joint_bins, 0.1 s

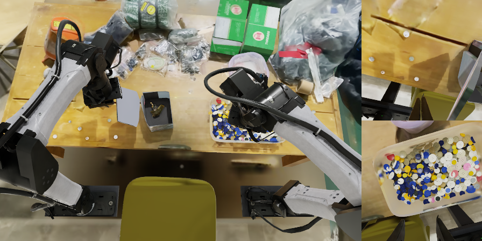R joints 38 80 72 -73 13 54, 230 -176 160, 26 -8 -96, -29 -96 0, 36. L joints -17 99 84 -79 -1 -32, 287 224 129, -4 4 -100, 26 -96 -5, 0. Camera -6 6 851, 32 0 -95, 0 -100 0

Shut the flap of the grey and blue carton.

128 128 128 128 128 128 99 122 131 135 124 128 122 0
